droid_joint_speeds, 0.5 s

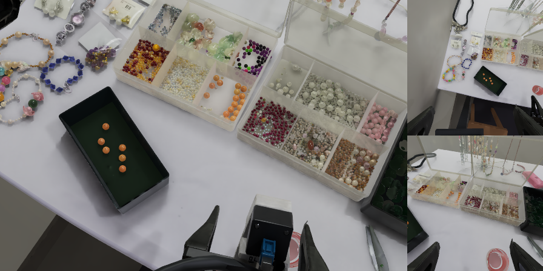R joints 57 54 13 3 46 29, 229 -93 109, 90 8 -43, 10 -99 3, 82. L joints -17 79 99 -84 -6 -14, 277 165 319, 47 -2 -88, -2 -100 2, 92. Camera 132 -65 606, 32 10 -94, 31 -95 0

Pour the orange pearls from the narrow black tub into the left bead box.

[-0.07, 0.34, 0.17, 0.23, -0.44, -0.28, 0.07, 0.00, 0.00, 0.00, 0.00, 0.00, 0.00, 0.00]
